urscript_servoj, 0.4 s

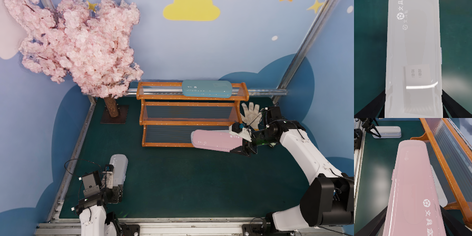R joints 1 85 71 -57 -43 -71, 308 -181 187, 22 68 -70, 97 -22 9, 71. L joints 23 39 13 -37 11 22, 169 342 19, 50 0 -87, -2 -100 -1, 71. Camera -117 72 877, 63 -2 -78, -1 -100 2
servoj([0.0245, 1.4782, 1.2326, -0.9869, -0.7501, -1.2353]) # right
rq_move(61) # right
servoj([0.3963, 0.6730, 0.2356, -0.6446, 0.1886, 0.3753]) # left
rq_move(62) # left

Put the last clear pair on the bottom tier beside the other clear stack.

servoj([0.0236, 1.4807, 1.2341, -0.9821, -0.7905, -1.2430]) # right
rq_move(172) # right
rq_move(172) # left
